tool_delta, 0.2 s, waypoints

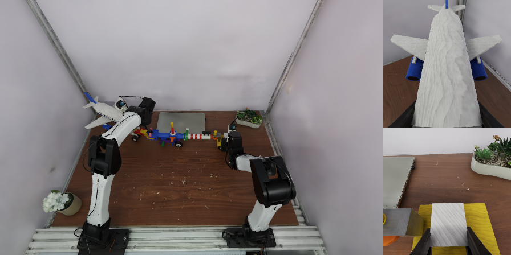R 205 812 577, 2 52 85, 100 0 -2, 40. L -354 735 651, -76 49 43, 49 -1 87, 68. Camera 896, 0 78 63, 100 -1 0

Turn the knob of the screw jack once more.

R531500513506506497486 L499502499499499501492
